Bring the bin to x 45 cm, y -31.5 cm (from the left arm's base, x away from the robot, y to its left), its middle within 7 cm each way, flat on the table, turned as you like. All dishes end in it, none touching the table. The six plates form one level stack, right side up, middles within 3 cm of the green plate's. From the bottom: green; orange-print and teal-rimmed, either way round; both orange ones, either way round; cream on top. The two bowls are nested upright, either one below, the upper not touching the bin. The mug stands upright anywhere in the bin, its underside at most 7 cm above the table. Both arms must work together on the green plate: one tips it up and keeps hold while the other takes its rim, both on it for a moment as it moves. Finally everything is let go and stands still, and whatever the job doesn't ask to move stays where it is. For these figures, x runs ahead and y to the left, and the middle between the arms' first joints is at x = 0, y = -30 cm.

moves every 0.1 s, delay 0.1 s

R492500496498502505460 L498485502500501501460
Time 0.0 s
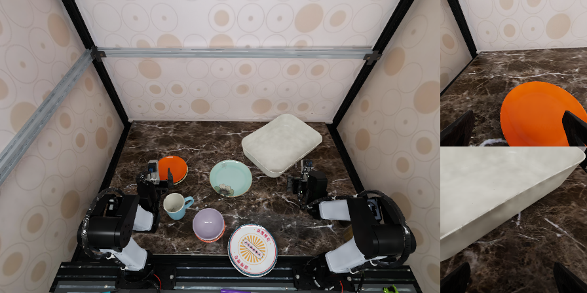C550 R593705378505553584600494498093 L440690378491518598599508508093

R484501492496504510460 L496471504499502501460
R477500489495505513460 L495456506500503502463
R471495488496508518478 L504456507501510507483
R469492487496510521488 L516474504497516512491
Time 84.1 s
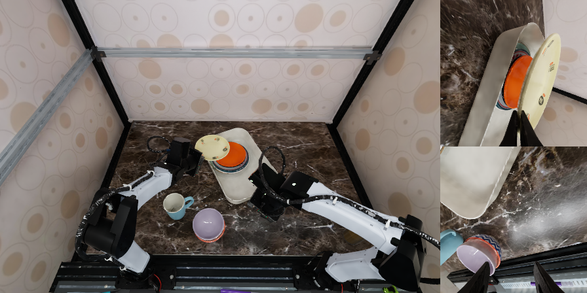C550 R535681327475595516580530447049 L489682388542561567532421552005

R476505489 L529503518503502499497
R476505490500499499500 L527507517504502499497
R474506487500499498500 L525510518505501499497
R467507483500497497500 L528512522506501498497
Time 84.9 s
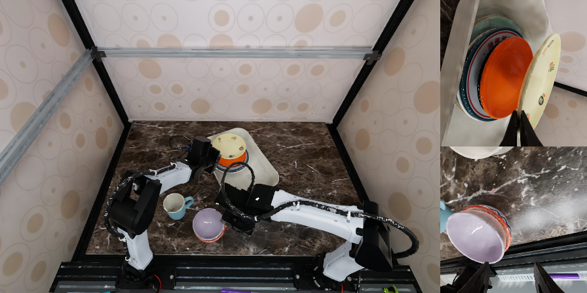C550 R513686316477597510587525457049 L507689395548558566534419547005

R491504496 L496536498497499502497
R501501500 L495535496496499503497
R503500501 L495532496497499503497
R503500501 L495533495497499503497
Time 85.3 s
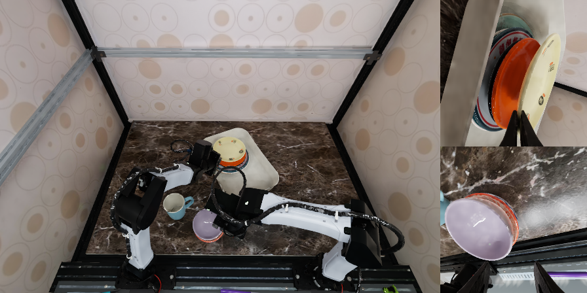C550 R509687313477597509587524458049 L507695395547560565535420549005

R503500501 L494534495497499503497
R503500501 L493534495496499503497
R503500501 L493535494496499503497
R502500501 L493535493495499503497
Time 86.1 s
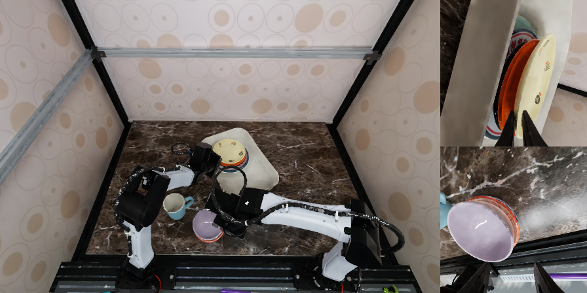C550 R509687314477597510587525457049 L507696396548557567534418546018

R502501498 L486530479484499509500
R502501498 L482523472480499512500
R502501498 L478517466477499514500
R502501499 L477502468480499512500
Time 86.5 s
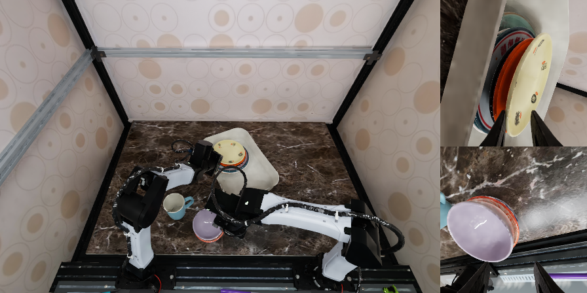C550 R509687314478597510587525457049 L507696395546562563536422551027

L480487472486499509500
L483475478492500506500
L480473476492500506517
L477476472491499507517
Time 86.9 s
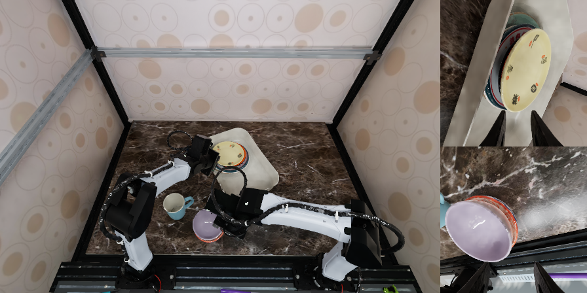C550 R509687314478597510587524457049 L503687389543570557540429558032

L474482469489499508509
L468492463486499510500
L464501460484498512500
L461507456482498513500
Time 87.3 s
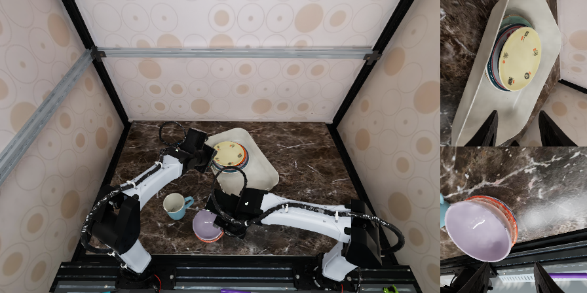C550 R510687314478597510587524457049 L498676382540574554542432561044

L461510453481498513500
L460510452481498513500
L460510452481498513500
L460509452481499514500
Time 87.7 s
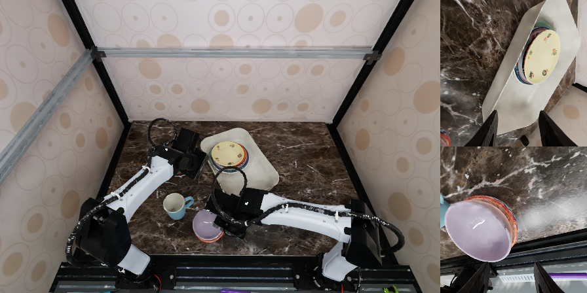C550 R510687314478597510587524457049 L489673371533583545545444569044

L460509451481499514500
L460509450480499514500
L460510449480499514500
L459510449480498514500
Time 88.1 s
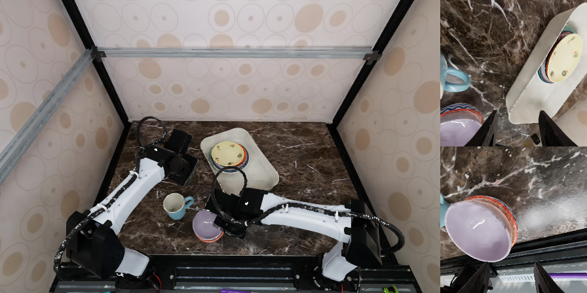C550 R510687314478597510587524457049 L480672360525590535549457576044

L461511450480499513500
L460515450480498513500
L461520451481499513500
L464523454482499513500
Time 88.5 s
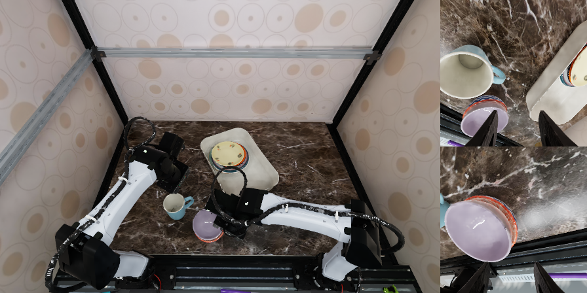C550 R510687314478597510587524457049 L471671349517595526550469581044

L468529457482500512500
L473531462482500511500
L477530467483500509500
L480527470485500508500
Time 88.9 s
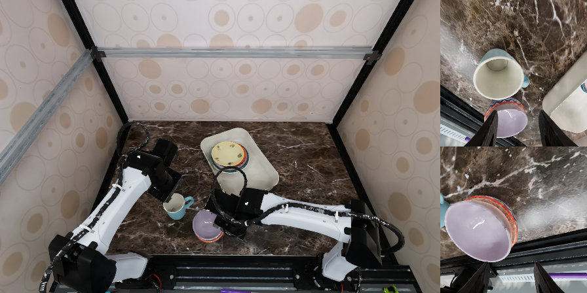C550 R510687314478597510587524457049 L464674342511598519551478584044

L482524473487500507500
L483522474487500507500
L484521475487500507500
L484521476487500507500
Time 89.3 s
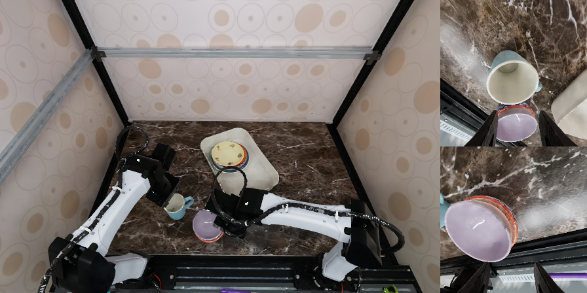C550 R510687314478597510587524457049 L462677339509598515551482584044

L484521475487500507500
L484520475488500506500
L486518477488500506500
L488516479489500506500
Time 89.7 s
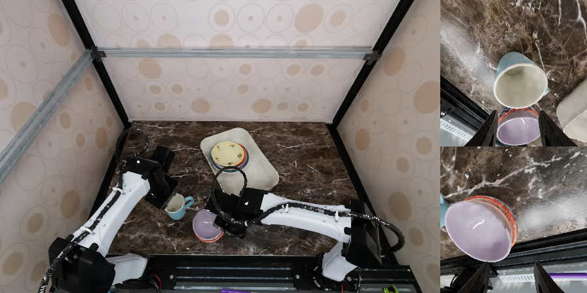C550 R510687314478597510587524457049 L461679337507599513551485585044

L489515481489500505500
L489515480489500505500
L489515480489500505500
L489515480489500505500
L489514481489500505500
L489514481489500505500
L491512484491500505500
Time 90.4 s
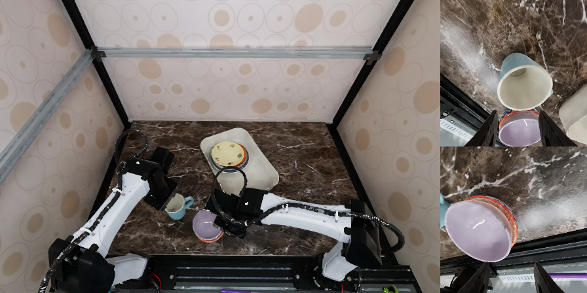C550 R510687314478597510587524457049 L460680336506599512551487585044

L493511486492500504500
L493510486492500504500
L493510486492500504500
L493510487492500504500
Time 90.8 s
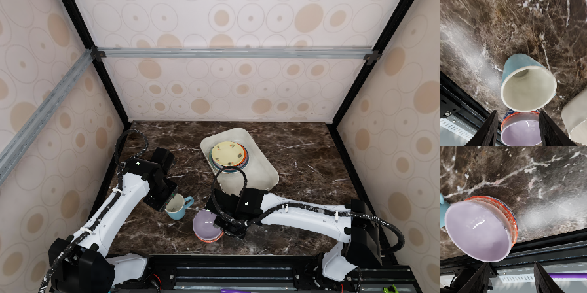C550 R510687314478597510587524457049 L459681336505599511551488585044

L494509487492500504500
L494510487492500503500
L494510487492500503500
L494509487492500503500
L494510487492500503500
L494510487492500503500
L494510487492500503500
L494510487492500503500
L494510487492500503500
L495508488493500503500
L496506492495500503500
L497504496497500502500
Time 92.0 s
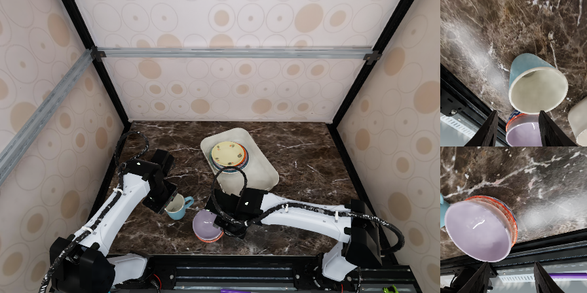C550 R510687314478597510587524457050 L458682333504600507551492585044

L498503497
L499502498
L499502498
R496511504500500502500 L499502498
R491523509501500504500 L499502498
R491532509501500503500 L499502498
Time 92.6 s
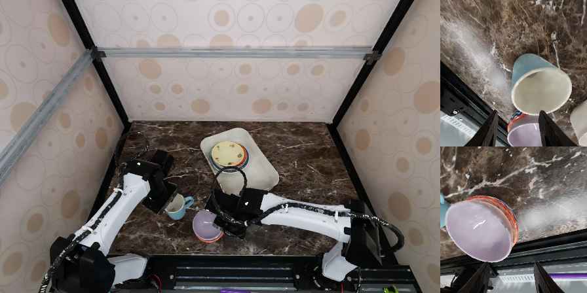C550 R509688314478597510587525457050 L458683333503600506551493585044

R493535508 L499502498
R491531506 L499502498
R490527505501499503500 L499502498
R493527504500499501500 L499502499
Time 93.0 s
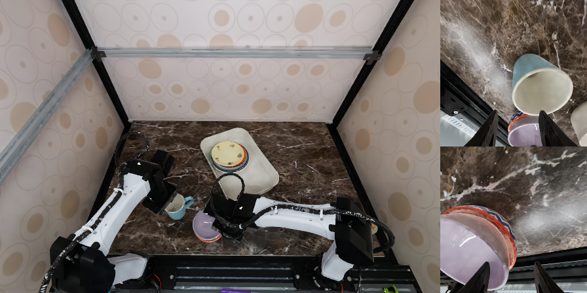C550 R508698315478597510587524456050 L458683333503600506551494586044

R497529503499499499500
R500521502
R501512501
R500504501500498502460
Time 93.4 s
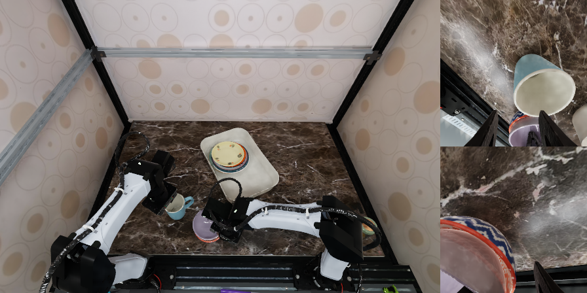C550 R507705316480598510587522456050 L457683332502600505551495586044

R500502500500498502460
R502503500500498501469
R506505498499499499483
R506505498499499498483
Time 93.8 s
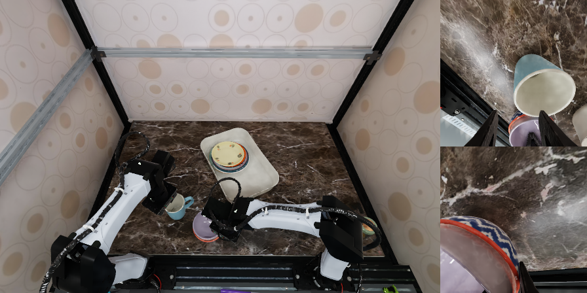C550 R505705317477597511586525456017 L457683332502600505551495586044

R506505498499499498483
R503495499500499500490
R499485501501499502490
R500472501
R501459500
R500445501501499504490
R496433502502499506490
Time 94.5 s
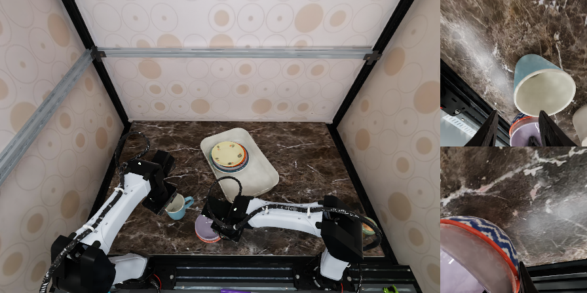C550 R508703316483598509588519456017 L457683332502600505552495586044

R489422505504499511490
R483417507505499514490
R487436505505499513490
R492456503504499511490
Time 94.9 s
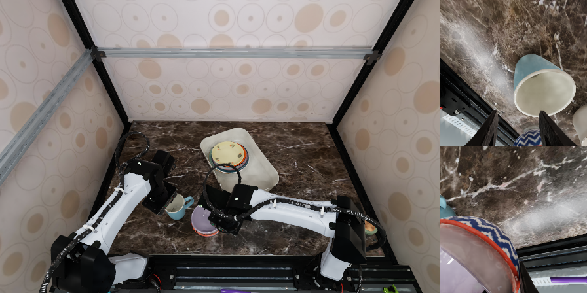C550 R505686317480597510587523456017 L457683332502600505552495586044

R498473501503499508490
R498477501503499507490
R494476502503499509490
R492476503504499510490
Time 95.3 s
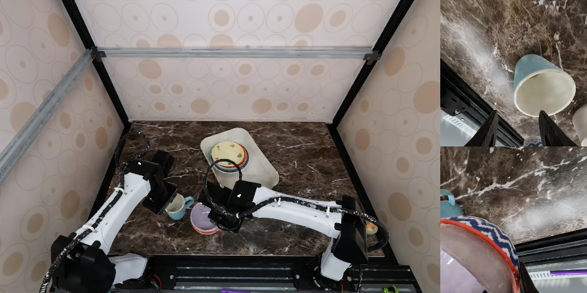C550 R506683317480598510587522456017 L457683332502600505552495586044

R491476504504499510490
R491476504504499510490
R491476504504499510490
R491476504504499510490
R491475504504499510490
R491476504504499510490
R491480504503499509490
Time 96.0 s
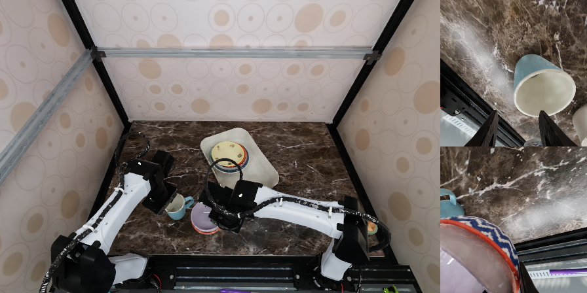C550 R506682317479597510587524457017 L457683332502600505552495586044

R491485504503499508490
R490487504502499507490
R491487504502499507490
R491487503502499507490
R491488503502500507490
R491487503502500507490
R491488503502500507490
R491488503502500507490
R491487503502500507490
R491488503502500507490
R491488503502500506490
R491488503502500507490
R501481513502499506490 L500508503501500499500
R511475522502498506490 L499515505503500499500
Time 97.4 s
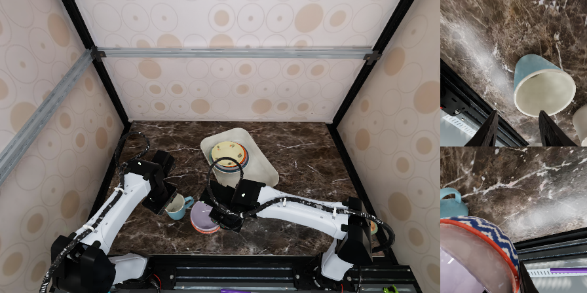C550 R506680317477597511587525458017 L457683332502600505551495586044

R520470530501498506490 L499521508505499498500
R524470532501497506490 L501519510506500498500
R523473529501495506490 L503515511507500498500
R522479527501493505490 L504513511506501498500
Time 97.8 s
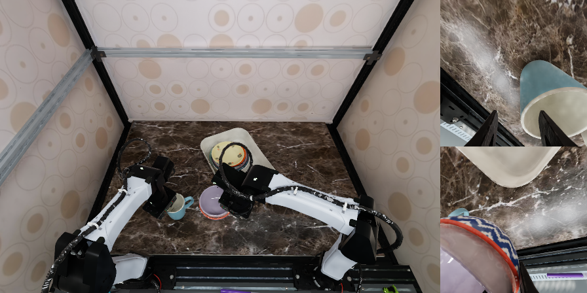C550 R514676328477596513585527455017 L456691332502600503551497586044

R522485527501492505490 L503513507504501498500
R522488528501492505490 L502513504503500499500
R522490529501493505490 L501515501501500499500
R512491517501493505490 L502510502
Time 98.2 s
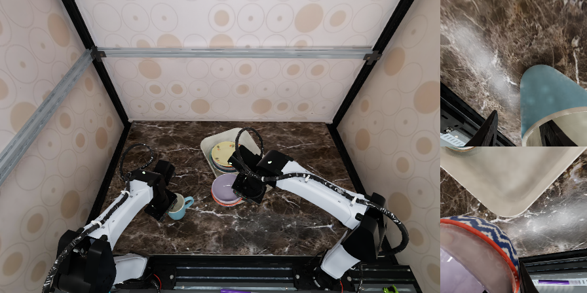C550 R523674337477596513586526457017 L456695332502600504551496586044

R511493516501493505490 L502504505
R513495519501492506490 L503500506503500499500
R518496525500493506490 L503499505
R513497520501494505490 L502499504
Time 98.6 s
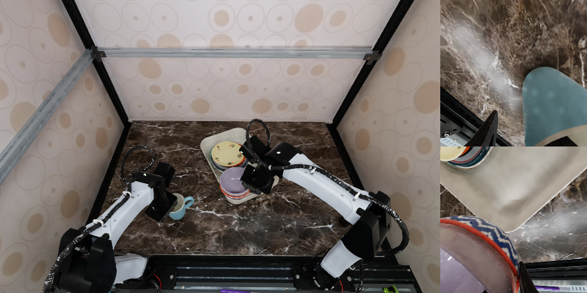C550 R532674346477596513587527459017 L456698331502600503551496586044

R513499520501494504490 L502499504
R512500521500493505490 L502499504
R516502526499493505490 L502499504
R511502522499495505490 L502499504
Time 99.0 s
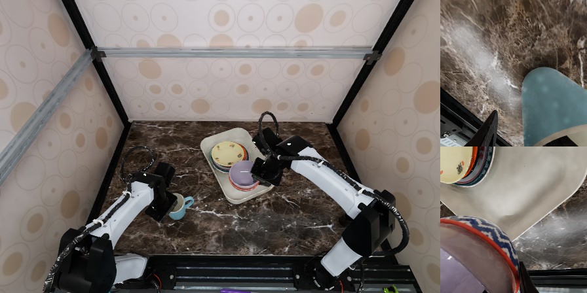C550 R540674353476596514588527461017 L456698331502600504551496586044

R509504524500494504490 L502499503502500499460
R508504525500493505490 L502499503502500499460
R511504531500492506490 L502499502501500499478
R507503525500494506490 L502499502501500499493
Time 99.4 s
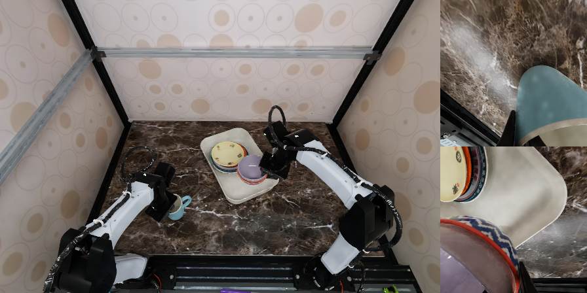C550 R548675361477596514589526462017 L456698332502600504551496586008

R505511524501495506490 L502499502501500499493
R501518524502494506490 L502499502501500499493
R497521525503494507490 L502499502
R495533522503495507490 L502499503
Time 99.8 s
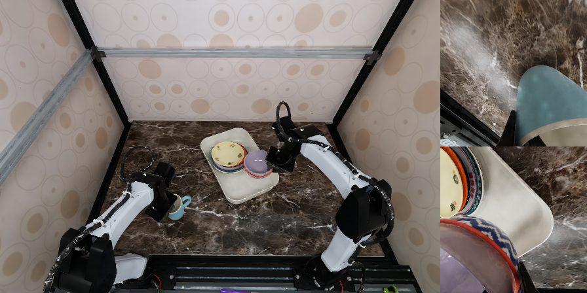C550 R554678369478596515590527464017 L456698332502600504551496586008

R494542517502496507490 L502499502
R490535510501496507490 L502499502
R488537507500496506490 L502488500
R488538505500497507490 L501476498500500499493
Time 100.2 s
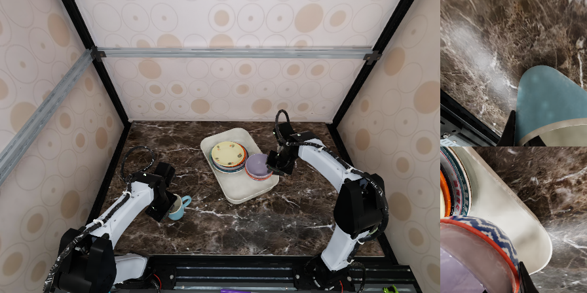C550 R557689372478596516590526466017 L456698332502600504551496586008

R488533503499497507490 L501474498
R491528499497498505490 L502461499
R492521497496498505490 L502453500502500499493
R492515497497499505490 L502456499
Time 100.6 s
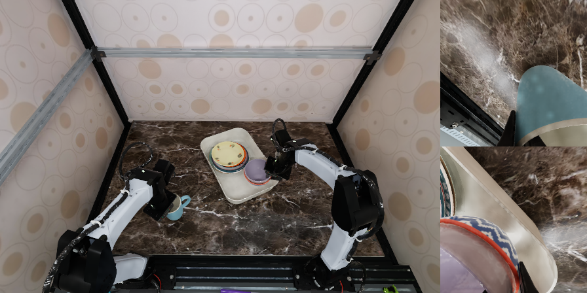C550 R557697372478597514591525466017 L456693330501600501551499586008

R493516496496499505490 L503454504504500498493
R494518495496499504490 L504455507506500497493
R494519496496499504490 L504457509507500497493
R495521495495499503490 L504469508506500497493
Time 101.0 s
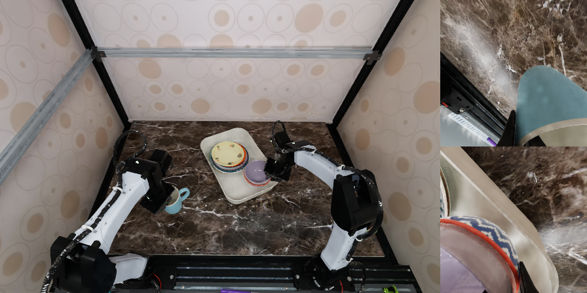C550 R557700371479597513591525466017 L456680332502600504551496586008

R495522495495499503490 L503483503503500498493
R496523493495499503490 L502490501
R498524491494499502490 L503491502
R497518492495499502506 L503491505503500498493
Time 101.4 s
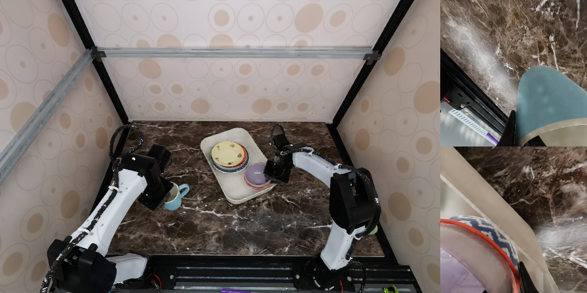C550 R557703370479597512591524466017 L456677332502600505551495586008

R498515490494499502500 L504490506504500498493
R498513490494499502508 L504490506504500498493
R498512490494499502500 L504490506504500498493
R498512490494499502514 L504490506504500498493
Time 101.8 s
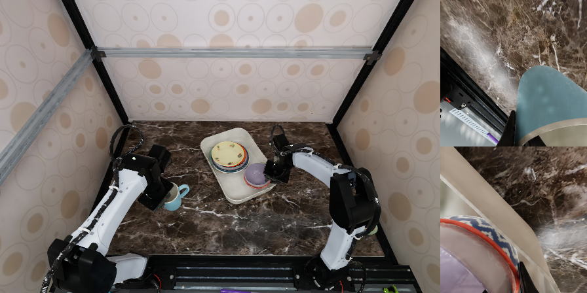C550 R557703371479597512591524466017 L456677332502600504551495586008

R498511490493499502500 L504490506504500498493
R498508487492499501510 L504491505504500498493
R500506482489499499500 L503494503503500498493
R504492479488500498500 L502497501
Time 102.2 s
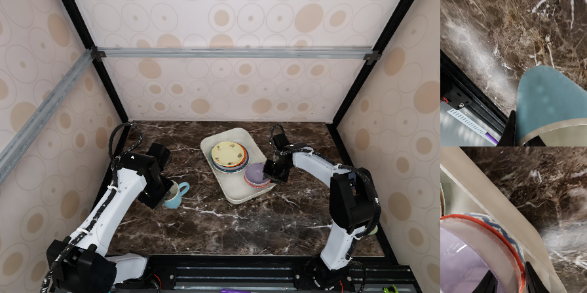C550 R556703371477596513590526466031 L456675333502600507551493586008

R507480478489500498500 L502498501
R508478479490500498500 L502498501
R508471481492500499500 L502498500
R509466484493500500500 L502498500
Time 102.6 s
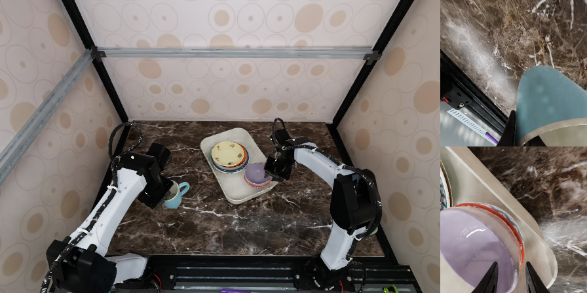C550 R557696370478597509591524465031 L456675333502600507551493586008

R508469486494499501500 L502498500
R510469483497503503518 L502498500
R513469479499506504518 L502498500
R510477480498506504510 L502498500
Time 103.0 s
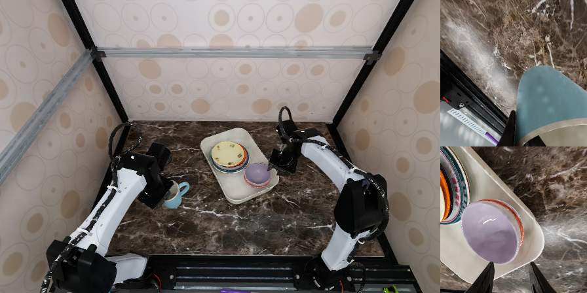C550 R559683370477597513590526465044 L456675333503600507551493586008

R513484474498511506500 L502498500
R515494467497516508500 L501498500
R518499461496519510500 L501498501
R515496465497519511500
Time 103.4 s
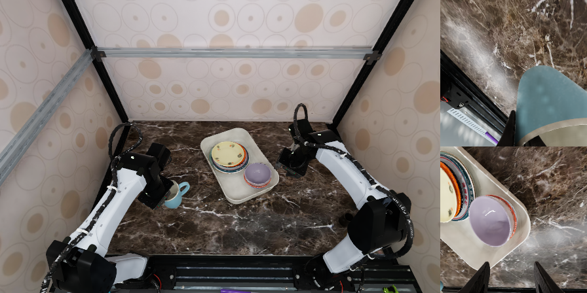C550 R565675363476595521584531456049 L456675333503600507551493586008

R510496473498516510500
R502503483496510508500
R501507485495508507500
R501508487495507506500
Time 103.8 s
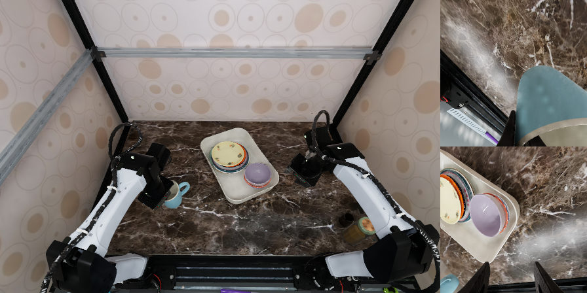C550 R569670356473592529574539445049 L456675333503600507551493586008

R502507485495507506500
R501505486496507506500
R500506487496506506500
R500508488495505505500
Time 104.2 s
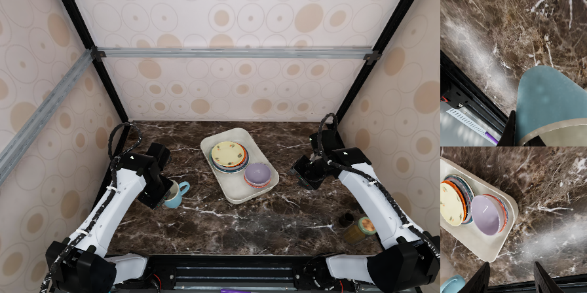C550 R571668353473591532569542441049 L457674333503600507551492586008

R500508489495505505500
R500508489495504505500
R500509489495503505500
R498510491494502504500
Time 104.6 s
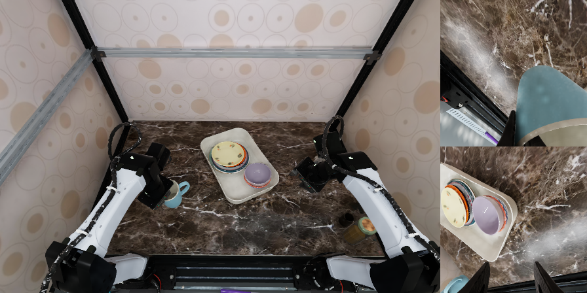C550 R573667351473590535565544438049 L457674333503600507551492586008

R496512493494501504500
R495513493493500503500
R495513493494500503500
R495513494494499503500
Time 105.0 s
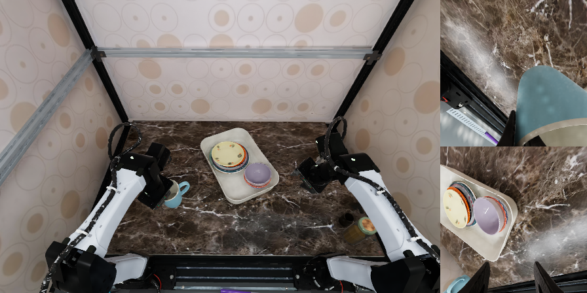C550 R573666351473589536564545437049 L457674333503600507551492586008

R496513494494499503500
R495512494494499503500
R495513494494499503500
R495513494494499503500
R495512494494499503500
R495512494494499503500
R495513494494499503500
R496512494494499503500
R496513494494499503500
R495513494494499503500
R495513494494499503500
R496513494494499503500
R496513494494499503500
R495513494494499503500
R495513494494499502500
R495513494494499502500
R496513494494499503500
R496513494494499502500
R496513494494499502500
R496513494494499502500
R496513494494499503500 L512491508501508500493
R496513494494499503500 L524482517503516500493
R495513494494499502500 L534479524503522501493
R495513494494499502500 L535485524502524502493
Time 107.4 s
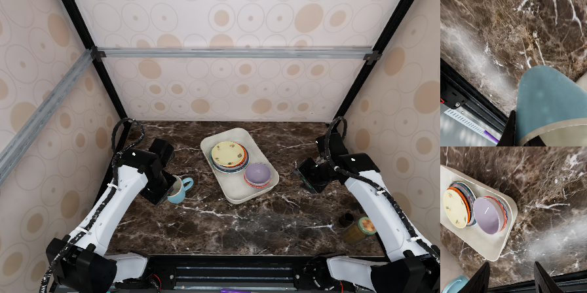C550 R573667351472589536563545437049 L461670337505599512557487581008

R496513494494499502500 L523495514499518503493
R496513494494499502500 L522500512499519503493
R496513494494499502500 L525501515500521504493
R496513494494499502500 L520502513500517503493
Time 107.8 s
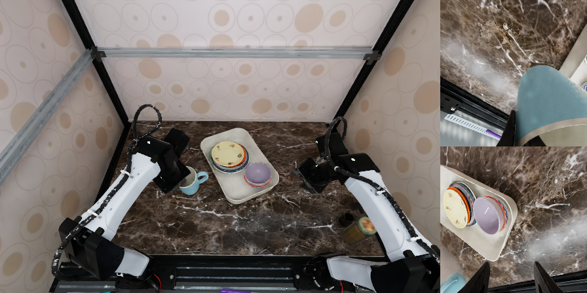C550 R573667351472589536563545437049 L471666344508599514572485567008

R496513494494499502500 L524505517500520504493
R496513494494499502500 L526507520501522504493
R496513494494499502500 L521506518501518503493
R495513494494499502500 L525508519502520503493
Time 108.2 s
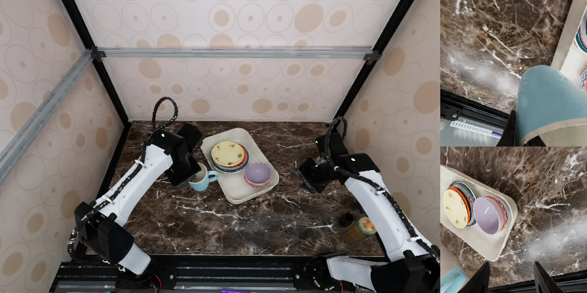C550 R573667351472589536563545437049 L480666349508599513584486552008

R496511495495499502500 L527507521502522504493
R496508497496499502500 L522505518502518503493
R497506497496500502500 L526507520503520503493
R497506497496500502500 L526508520502522504493
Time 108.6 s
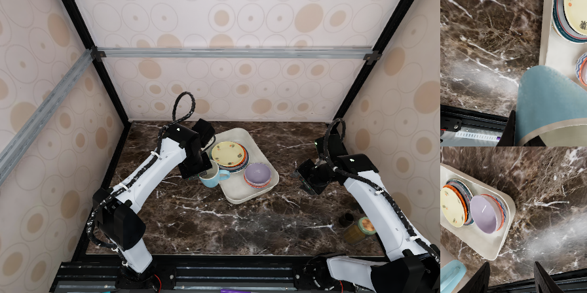C550 R573668350472590534563544436049 L488667354510599513592486536008

R497506498496500501500 L533507526503526504493
R497506498497499501500 L537509528503528505493
R498507498497499501500 L536511525503529505493
R498507498496500501500 L534511524502529505493
